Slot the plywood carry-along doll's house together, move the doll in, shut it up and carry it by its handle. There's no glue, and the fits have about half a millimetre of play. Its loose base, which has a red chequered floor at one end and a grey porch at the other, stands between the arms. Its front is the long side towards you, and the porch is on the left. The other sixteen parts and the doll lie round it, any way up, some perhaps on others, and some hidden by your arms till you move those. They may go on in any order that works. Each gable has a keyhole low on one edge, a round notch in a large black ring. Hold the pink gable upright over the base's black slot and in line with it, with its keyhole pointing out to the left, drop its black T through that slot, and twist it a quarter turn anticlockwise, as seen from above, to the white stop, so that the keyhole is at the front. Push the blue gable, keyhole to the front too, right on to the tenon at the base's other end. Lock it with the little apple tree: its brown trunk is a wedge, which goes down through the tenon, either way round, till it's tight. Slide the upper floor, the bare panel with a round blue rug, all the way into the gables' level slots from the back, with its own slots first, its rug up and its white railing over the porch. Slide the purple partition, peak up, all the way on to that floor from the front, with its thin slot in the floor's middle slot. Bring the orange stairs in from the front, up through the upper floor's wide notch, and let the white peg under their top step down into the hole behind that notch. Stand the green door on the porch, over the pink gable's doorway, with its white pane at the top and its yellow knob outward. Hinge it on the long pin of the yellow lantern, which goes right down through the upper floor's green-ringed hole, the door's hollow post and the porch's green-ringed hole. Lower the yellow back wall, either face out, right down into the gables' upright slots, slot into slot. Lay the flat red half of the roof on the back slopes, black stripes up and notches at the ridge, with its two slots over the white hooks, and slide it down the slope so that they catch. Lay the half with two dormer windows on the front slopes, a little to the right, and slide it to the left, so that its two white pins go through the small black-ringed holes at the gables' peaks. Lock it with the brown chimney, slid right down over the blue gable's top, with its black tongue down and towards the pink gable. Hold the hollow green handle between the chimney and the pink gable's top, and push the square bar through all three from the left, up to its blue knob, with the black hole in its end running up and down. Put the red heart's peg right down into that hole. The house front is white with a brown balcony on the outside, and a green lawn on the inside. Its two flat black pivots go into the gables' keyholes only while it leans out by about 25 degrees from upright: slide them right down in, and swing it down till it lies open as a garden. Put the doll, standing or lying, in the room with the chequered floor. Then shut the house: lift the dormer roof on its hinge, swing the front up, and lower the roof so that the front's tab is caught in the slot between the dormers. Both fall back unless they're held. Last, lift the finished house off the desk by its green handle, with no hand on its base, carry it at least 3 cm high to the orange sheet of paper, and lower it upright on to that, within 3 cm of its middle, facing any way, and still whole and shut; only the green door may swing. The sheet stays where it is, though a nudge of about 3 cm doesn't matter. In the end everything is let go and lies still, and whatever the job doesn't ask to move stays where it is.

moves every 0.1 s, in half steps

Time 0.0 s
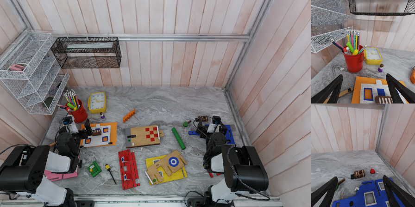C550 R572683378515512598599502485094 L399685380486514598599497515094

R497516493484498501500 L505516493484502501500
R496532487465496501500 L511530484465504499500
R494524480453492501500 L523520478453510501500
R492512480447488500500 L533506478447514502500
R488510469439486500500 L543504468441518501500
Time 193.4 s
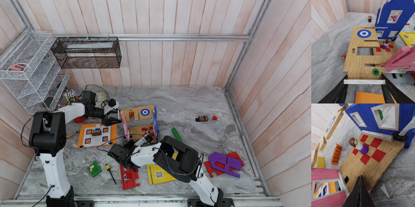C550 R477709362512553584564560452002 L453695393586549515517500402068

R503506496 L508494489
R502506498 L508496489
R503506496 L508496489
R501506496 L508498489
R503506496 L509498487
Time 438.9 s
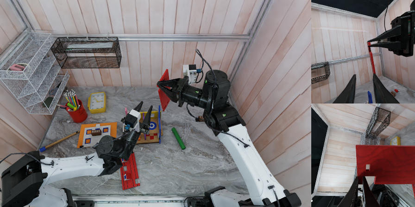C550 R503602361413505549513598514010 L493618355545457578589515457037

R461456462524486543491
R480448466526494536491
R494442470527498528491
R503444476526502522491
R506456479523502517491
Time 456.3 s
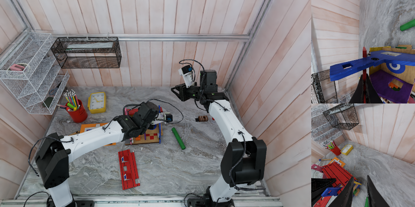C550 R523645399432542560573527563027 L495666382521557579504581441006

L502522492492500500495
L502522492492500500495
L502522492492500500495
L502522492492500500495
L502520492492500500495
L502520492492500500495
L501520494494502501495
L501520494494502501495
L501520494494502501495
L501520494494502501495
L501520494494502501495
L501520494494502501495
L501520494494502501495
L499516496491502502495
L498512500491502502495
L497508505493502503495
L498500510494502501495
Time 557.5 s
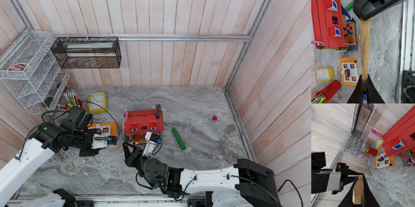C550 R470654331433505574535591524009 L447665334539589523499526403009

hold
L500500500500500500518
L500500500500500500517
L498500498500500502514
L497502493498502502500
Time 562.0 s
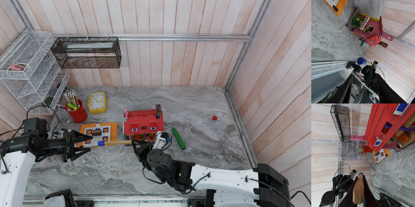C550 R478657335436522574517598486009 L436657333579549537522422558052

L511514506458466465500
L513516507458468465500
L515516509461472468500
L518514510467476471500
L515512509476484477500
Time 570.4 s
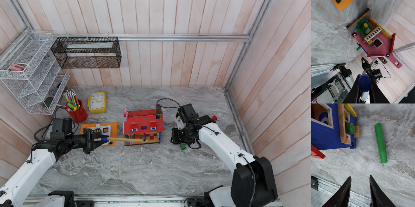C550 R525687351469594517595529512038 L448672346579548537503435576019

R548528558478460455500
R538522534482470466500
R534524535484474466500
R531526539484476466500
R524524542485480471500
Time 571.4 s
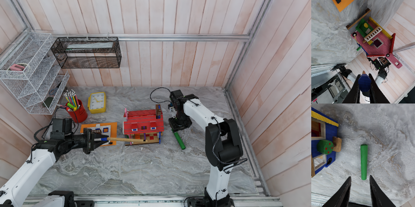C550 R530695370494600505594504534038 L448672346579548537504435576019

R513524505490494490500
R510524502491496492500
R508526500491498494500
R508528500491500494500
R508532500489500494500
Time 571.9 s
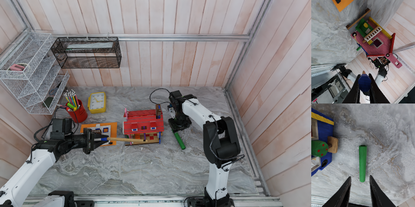C550 R531697371497600503593502536038 L448672346579548537504435576019

R509528498491500496500
R507522495491500496500
R507514495493500496500
R507514493491500496500
R507514493491500496500
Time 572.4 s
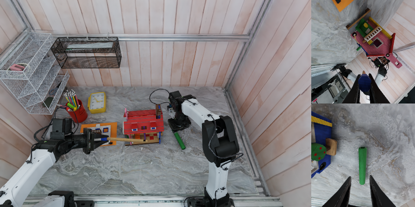C550 R530699372497600503593502536038 L448672346579548537504435576019

R507514493491500496500
R507512493493500496500
R507504495495500497500
R507498497
R504498499
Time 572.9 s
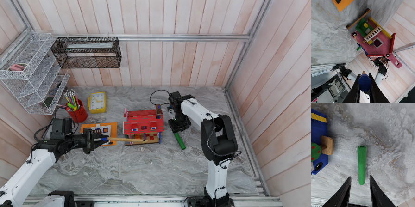C550 R531701371499600499593501536038 L448672346579548537504435576019

hold
hold
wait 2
R496518507504500501500
R495534513508500502500
R498550512506500501500
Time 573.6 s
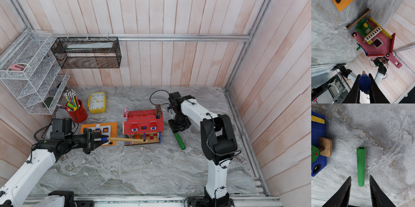C550 R531703372499600500593501536038 L448672346579548537504435576019

R499554506
R499550506
R499536506
R499528504
R502524502502500500500
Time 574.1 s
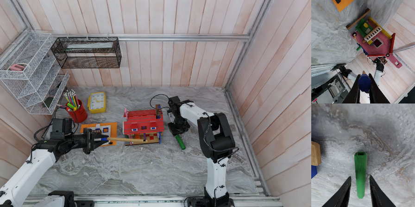C550 R531710372499600501593501536038 L448672346579548537504435576019

R502526498
R503522496
R504522493498500500500
R502522492
R502524492
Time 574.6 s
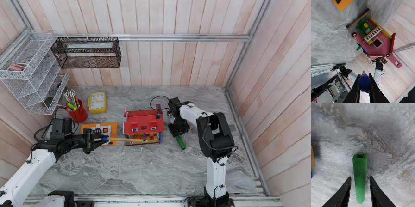C550 R532712372499600500593501536038 L448672346579548537504435576019

R502520492
R501516494
R500510498
R501510496
R501510496
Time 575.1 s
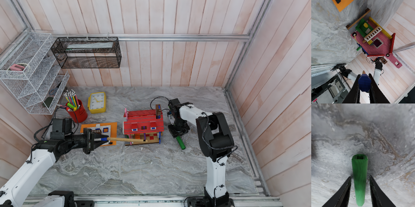C550 R532714372499600500593501536038 L448672346579548537504435576019

R501510496
R501508496
R500504498
hold
hold
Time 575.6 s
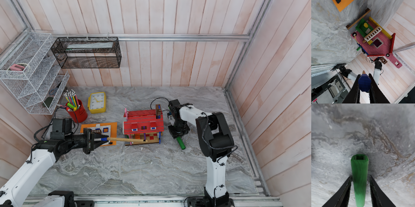C550 R532715371499600500593501536038 L448672346579548537504435576019

hold
hold
R500500498498500500472
R500500498498500500472
R500500498498500500485
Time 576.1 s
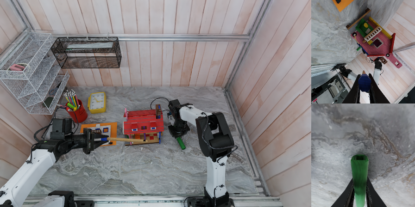C550 R532715371499600500593501536021 L448672346579548537504435576019

R500500498498500500490
R498500498498500500490
R500500498498500500490
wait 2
R502478488494500499490 L482516486497504504490
R506458479491500496490 L465532473495506507490
R507430477493500496490 L445544460493502505490
R505408483499498496490 L436546451492500500490
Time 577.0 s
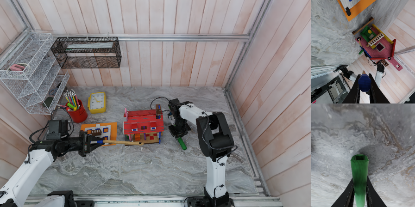C550 R533712368501600494593501536021 L441677344576552538504438578019

R503396486505496497490 L443544446493500496490
R506384481513494496490 L450528453498494491490
R511382474517492495490 L455518460501488486490
R513384466520490494490 L454510466503480482490
R512390458524486491490 L457504479507476483490
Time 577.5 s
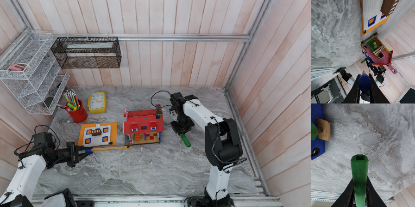C550 R535694365504600499592497538021 L427684338571552547491441580019

R516400450529482489490 L461498490509474484490
R521412447529482487490 L468494498511476484490
R520422453532476484490 L464490507513472484490
R513430464538470481490 L460488517516468483490
R505438476541464480490 L461484521515468485490
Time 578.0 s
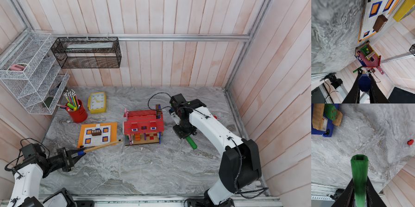C550 R537680355511598515585482550021 L418686338562546564471438573019

R498440489545464480490 L463482523515470485490
R493442507547464481490 L455470530520468483490
R487444516549464481490 L446460536522462480490
R483446523548466483490 L445438542526466483490
R478444526550468483490 L450420545527474487490
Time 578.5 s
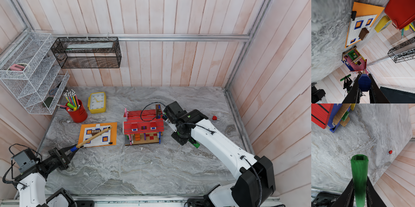C550 R535673353516591538566461564021 L409682343547536581451435558019

R482450527543476488490 L462424537522484490490
R478446526543478490490 L479422543512502502490
R476442528545478490490 L490412549506516513490
R477446524540480494490 L495414548504520519490
R471438523544478492490 L503438545495528524490
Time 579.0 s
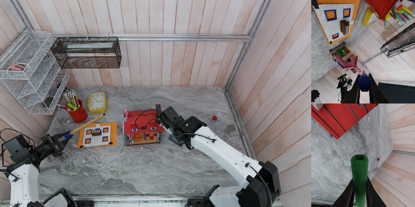C550 R530668355516582555550445567021 L406667352549533581455430556019

R465430524549478491490 L515460540489532526490
R455422520553474488490 L525456550490540531490
R451414521557474489490 L528458554491542533490
R450408517559476489490 L531472557492538529490
R448402514561478492490 L533484560495534526490
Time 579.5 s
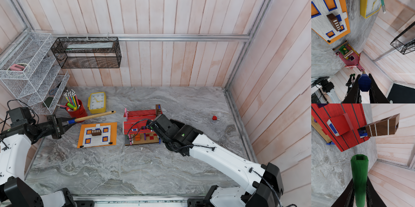C550 R520660356511566575529426561021 L412659364562546564483429568019

R443396509564480494490 L533496547497524518490
R442392503566484497490 L531502539500516510490
R440388496565486501490 L516502524501506506490
R440384492565490503490 L502496519
R460398496553496509490 L493492517
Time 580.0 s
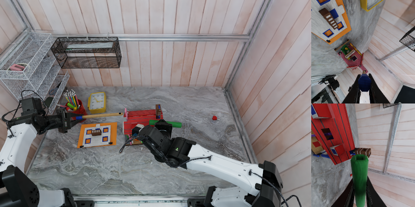C550 R508650354502543590511410542021 L418660368565551556493430571019

R459406490551498512490 L493492517
R450412484549496512490 L493490515
R449420480544496513490 L493490515
R439442488542494514490 L495490513
R435464499538494514490 L496494509
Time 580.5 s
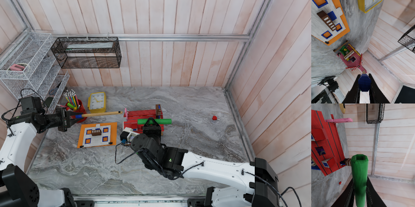C550 R495642352494519598503402520021 L417659369564550558493429570019

R426478502536492513490 L499498506
R433486517535490517490
R447488530534490525490
R457492542531490529490
R473472531527492530490
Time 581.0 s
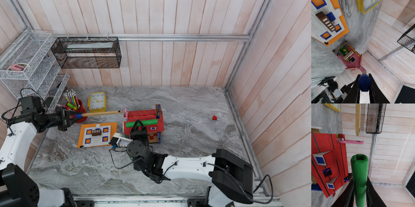C550 R482653357489508599496400507021 L417659370564550558493429570019

R484470531521492527490
R492470529518494524490
R495480534514496521490
R496490530511496514490
R494486521511494514490
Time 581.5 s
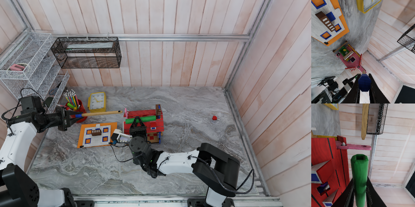C550 R480657364488504599495400503021 L417659370564550558493429570019

R496472509511494518490
R498470508511496518490
R500470508509498518490
R504474511507500518490
R504476513507500516490
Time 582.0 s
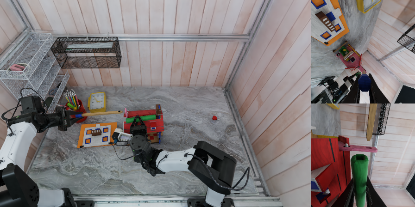C550 R480659367488504599494400503021 L417659370564550558493429570019

R504474513507500518490
R502474513507500518490
R500470508509500518490
R497464504508500520490
R496460501508498520490
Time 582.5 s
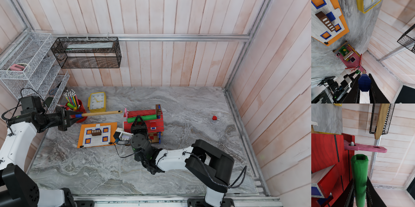C550 R481662369489505599492400505021 L417659370564550558493429570019

R496456499510498522490
R496456499510498522490
R496456499510498522490
R498458500508498520490
R498464500507500518490
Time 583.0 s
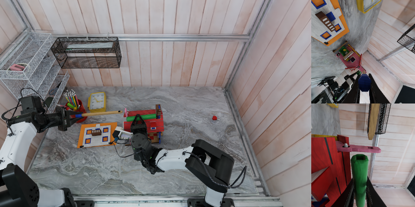C550 R481659369489503599497400503021 L417659370564550558493429570019

R500474498506500511490
R502480498504500509490
R502488498
R503492496
R502494498
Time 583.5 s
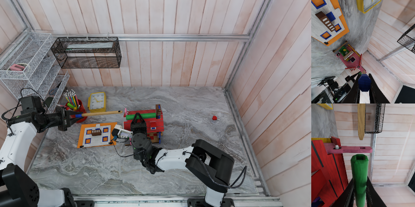C550 R480657369489500599502400500021 L417659370564550558493429570019

R502496498
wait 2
R500504500
R500504500
R502504498
R502504500
R500504500
R500504500
R499504504
R498504510498498498490
R499504514
R499502516
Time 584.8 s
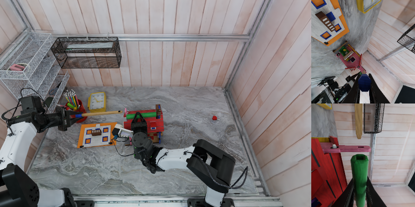C550 R481656370488500599502400500021 L417659370564550558493429570019

R497500516
R493500517
R493498517
R492500521
R492506521
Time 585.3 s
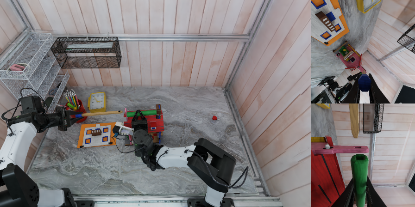C550 R481655372488500599503400500021 L417659370564550558493429570019

R491508523
R493512525
R493516527
R493522523
R493524517497502495490
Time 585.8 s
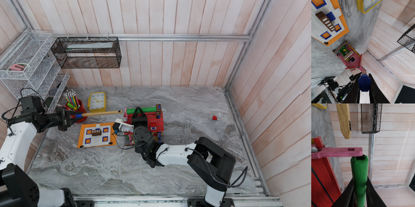C550 R481653375487499599504400499021 L417659370564550558493429570019

R493524513497502495490
R494524511497502495490
R496522511497502495490
R496522511497502495490
R496518507
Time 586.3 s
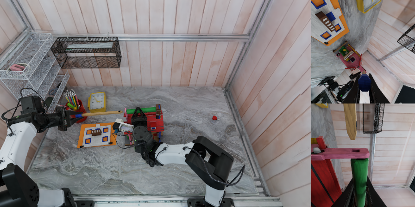C550 R480655376488500599502400500021 L417659370564550558493429570019

R497510504
hold
hold
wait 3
R500502502502502498490
R500502502502504498490
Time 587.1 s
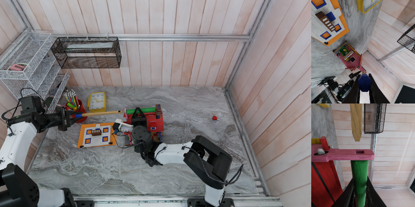C550 R480656376488501599502400501021 L417659370564550558493429570019

hold
hold
R500494500
R500494500
R500494500
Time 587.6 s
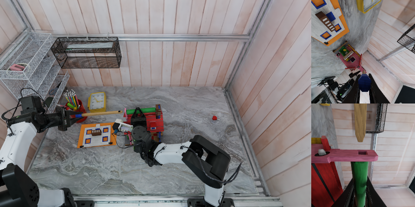C550 R480657377489500599501400500021 L417659370564550558493429570019

hold
hold
hold
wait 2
L504498501
L506498501500502498490
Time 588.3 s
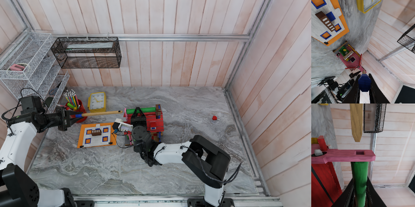C550 R480656377489499599501400499021 L417659370564550558493429570019

L510498500
L512498500
L510498500
L506500499
hold
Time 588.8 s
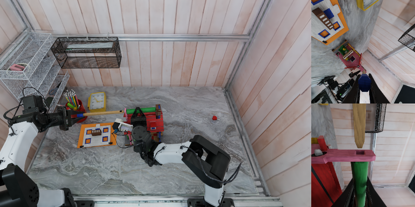C550 R480656377489499599501400500021 L419658370565550557494429570019

hold
L503502496
L503502496
L503502496
L501502494
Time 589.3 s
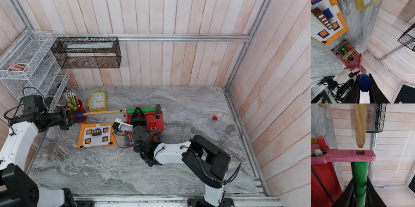C550 R480656377489499599501400500021 L419658371565550557493428569019

L501502494
L501502496
hold
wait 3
L502498500
L506498501
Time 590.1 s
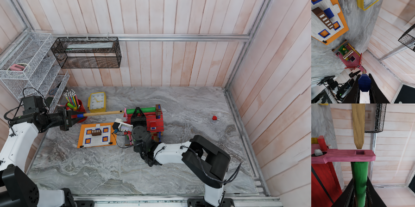C550 R480656377489499599501400500021 L419659370565550557493429570019

L508500502
L510500502
L510500502
L509500504
L509500504
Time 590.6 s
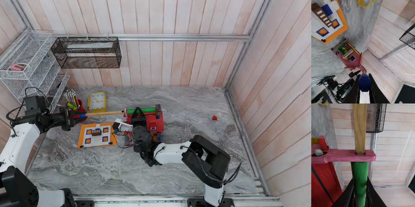C550 R480656377489500599501400500021 L421659370566550557494428570019

L507500504
L508500502
L510500502
L508500502
L504500501
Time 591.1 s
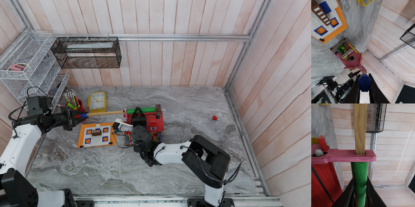C550 R480656377490500599501400500021 L423658370565550557493428569019

hold
hold
hold
L504502503500500500509
L507500504
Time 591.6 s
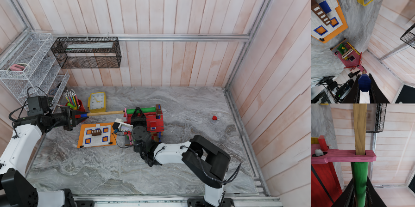C550 R480656377490500599501400500021 L423659370565550557493428570019

L511500504
L511500504
L512500502
L512500502
L516500503
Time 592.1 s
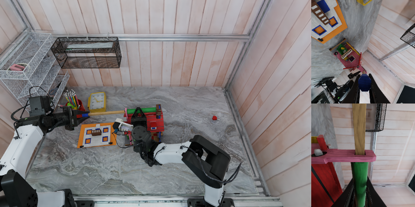C550 R481656377491500600501400500021 L424659371564550558494428569020

L518500502
L522500500
L523500498
L515500497
L511500498
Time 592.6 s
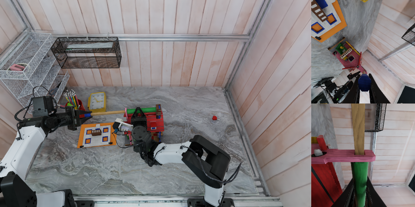C550 R481656377491499600502400500021 L427659371564550558493428569020

L506500499
L506500499
L506500499
L506500499
L506500499
L504500499
L504500499
L504500499
L504500499
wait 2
R500502500500500500526
